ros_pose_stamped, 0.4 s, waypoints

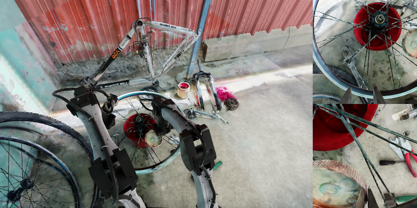R 383 56 193, 4 7 -100, 42 -90 -5, 3. L 346 296 355, 41 -11 -91, -36 -93 -5, 28. Camera -64 49 924, 68 4 -73, 3 -100 -3
right_pose: {position: {x: 0.3826, y: 0.0562, z: 0.1926}, orientation: {x: -0.976, y: -0.216, z: -0.025, w: 0.030}}
right_gripper: {position: 0.0032}
left_pose: {position: {x: 0.3455, y: 0.2962, z: 0.3554}, orientation: {x: 0.959, y: -0.184, z: 0.216, w: 0.014}}
left_gripper: {position: 0.0280}

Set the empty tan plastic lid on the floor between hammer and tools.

right_pose: {position: {x: 0.3961, y: -0.0092, z: 0.2243}, orientation: {x: -0.991, y: -0.119, z: -0.046, w: 0.028}}
right_gripper: {position: 0.0000}
left_pose: {position: {x: 0.3456, y: 0.2962, z: 0.3553}, orientation: {x: 0.959, y: -0.184, z: 0.216, w: 0.014}}
left_gripper: {position: 0.0294}
